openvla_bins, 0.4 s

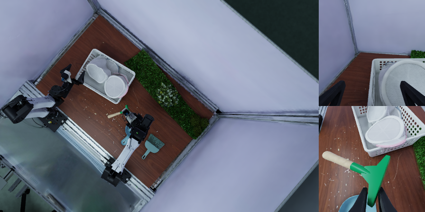R -188 54 1227, -52 -50 70, 76 -65 10, 21. L -529 -235 1250, 46 -88 8, 88 47 4, 93. Camera 1391, 0 -4 -100

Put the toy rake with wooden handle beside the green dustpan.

99 117 178 117 136 56 45 128 128 128 128 128 128 255
